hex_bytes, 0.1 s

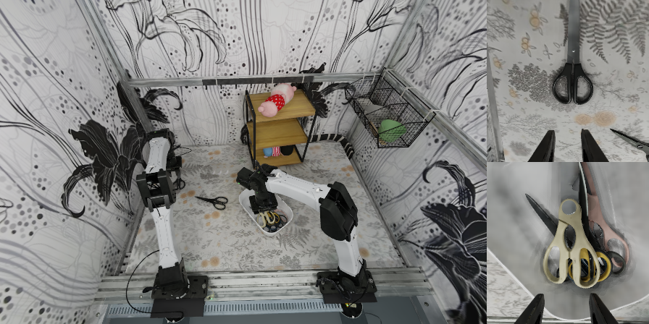R 67 768 381, 8 100 1, 97 -8 21, 45. L -363 772 584, -10 100 -2, 97 10 23, 24. Camera 874, -2 76 65, 100 3 0

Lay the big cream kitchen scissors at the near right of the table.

7F881487B7C97B58027CC800800800800800800BCC
